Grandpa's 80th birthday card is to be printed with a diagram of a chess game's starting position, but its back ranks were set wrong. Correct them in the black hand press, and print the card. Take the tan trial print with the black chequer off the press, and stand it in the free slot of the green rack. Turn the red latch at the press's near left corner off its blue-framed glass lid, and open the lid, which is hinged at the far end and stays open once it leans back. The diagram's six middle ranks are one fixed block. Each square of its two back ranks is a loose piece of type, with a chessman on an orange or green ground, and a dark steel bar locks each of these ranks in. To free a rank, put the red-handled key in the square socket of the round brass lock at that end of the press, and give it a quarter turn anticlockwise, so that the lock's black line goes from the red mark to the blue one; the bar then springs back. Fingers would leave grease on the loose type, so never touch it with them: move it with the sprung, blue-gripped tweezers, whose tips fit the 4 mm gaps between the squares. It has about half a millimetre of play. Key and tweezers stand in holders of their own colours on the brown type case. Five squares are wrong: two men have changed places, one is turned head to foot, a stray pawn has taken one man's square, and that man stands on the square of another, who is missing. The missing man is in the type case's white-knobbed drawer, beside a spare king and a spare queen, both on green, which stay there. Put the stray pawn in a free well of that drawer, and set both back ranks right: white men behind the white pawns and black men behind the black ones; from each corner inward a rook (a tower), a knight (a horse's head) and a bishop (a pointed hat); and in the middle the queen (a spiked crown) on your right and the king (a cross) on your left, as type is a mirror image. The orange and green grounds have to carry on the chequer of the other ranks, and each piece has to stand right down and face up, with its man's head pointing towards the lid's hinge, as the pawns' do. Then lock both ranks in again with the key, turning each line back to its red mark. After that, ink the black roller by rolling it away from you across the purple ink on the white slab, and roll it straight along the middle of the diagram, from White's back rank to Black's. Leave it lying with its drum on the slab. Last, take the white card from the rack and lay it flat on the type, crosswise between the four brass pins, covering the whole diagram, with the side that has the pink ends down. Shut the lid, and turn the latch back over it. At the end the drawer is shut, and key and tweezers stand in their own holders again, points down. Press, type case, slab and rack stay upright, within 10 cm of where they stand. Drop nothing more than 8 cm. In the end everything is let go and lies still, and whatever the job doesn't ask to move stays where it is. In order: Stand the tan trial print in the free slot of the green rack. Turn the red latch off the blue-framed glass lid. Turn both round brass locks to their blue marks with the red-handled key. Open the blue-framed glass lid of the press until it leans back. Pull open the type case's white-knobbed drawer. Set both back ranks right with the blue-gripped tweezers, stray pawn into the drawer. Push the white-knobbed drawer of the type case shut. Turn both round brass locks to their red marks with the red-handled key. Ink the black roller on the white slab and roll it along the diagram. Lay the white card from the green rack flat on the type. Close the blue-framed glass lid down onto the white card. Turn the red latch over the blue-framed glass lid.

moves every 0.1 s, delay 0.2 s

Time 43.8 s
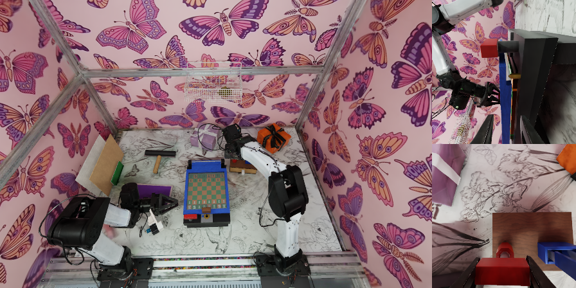C551 R524693390505587550600500490048 L462694327599503510497600501030

R502472496506500502490 L513498509499496500500
R503467494506500502490 L512499508498496500500
R503457489506500502490 L508500507498497500500
R503452486505501501490 L504501506497497500500
R500458473504501501490 L500497507497497500500
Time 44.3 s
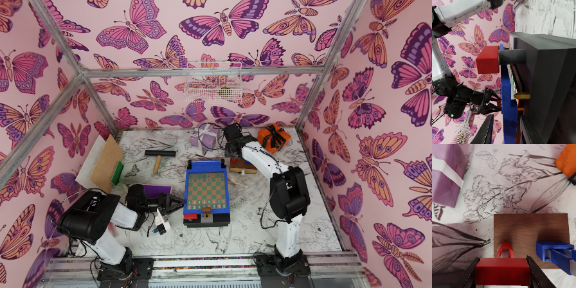C551 R524689390504585552600501490048 L469693327600504509496600501030

R499466460503501500490 L500493506496497501500
R497477456 L500491506496497501500
R503487452499498499490 L502488508495496500500
R511494453498497499490 L505488509493497499500
R515496455497497499490 L507486509493497499500
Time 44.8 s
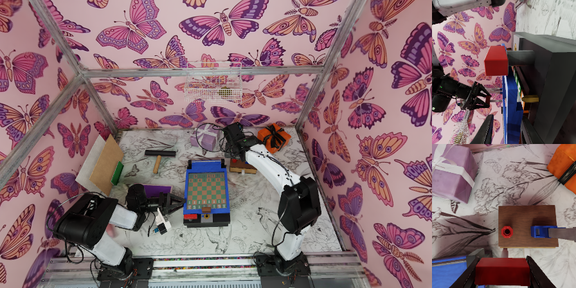C551 R523678382502583556599504491048 L470692327599504510496600499030

R520493458496494499490 L509480510491497498500
R524492462496490499490 L510476511488496497500
R526496465495489498490 L509476512487496497500
R529497468495489497490 L506469515484494497500
R527497472496489497490 L503461518481492497500
